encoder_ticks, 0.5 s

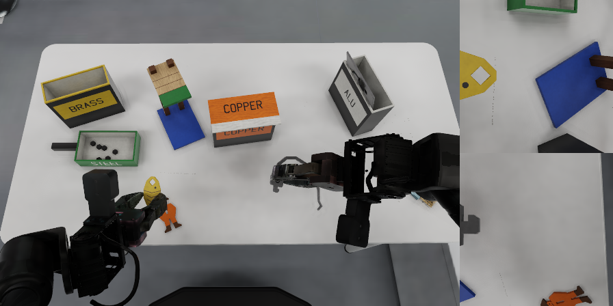R joints -20 -54 28 -113 38 -47 56, 366 -104 142, 17 57 -81, 4 81 58, 35. L joints 15 65 -19 -144 89 24 56, 333 181 103, 61 -15 -78, -6 -99 15, 39. Camera 145 8 848, 37 -1 -93, 0 -100 1
1815,1438,2364,757,2484,1513,2683,35,2221,2784,1828,412,3060,2323,2687,39

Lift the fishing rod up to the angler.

2034,1531,2184,677,2550,1629,2349,24,2310,2810,1735,342,2557,2223,2449,26
